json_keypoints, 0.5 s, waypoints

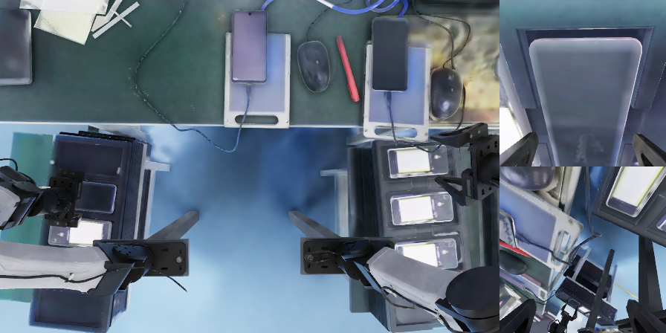R 211 -385 99, 25 38 -89, -87 -30 -38, 91. L 128 436 -139, 0 -2 -100, 99 -12 0, 92. Camera 177 1 705, 3 -2 -100, -1 -100 2
{"right": {"points": [180.4, -430.5, 205.9, 258.9, -367.9, 120.0, 162.2, -401.5, 78.3]}, "left": {"points": [128.2, 438.3, -18.6, 183.7, 429.2, -138.5, 72.8, 442.8, -138.7]}}

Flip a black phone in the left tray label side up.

{"right": {"points": [180.6, -430.4, 206.0, 259.5, -367.6, 120.2, 161.6, -401.8, 78.1]}, "left": {"points": [129.1, 439.1, -34.1, 185.0, 431.6, -153.9, 74.0, 445.0, -154.3]}}
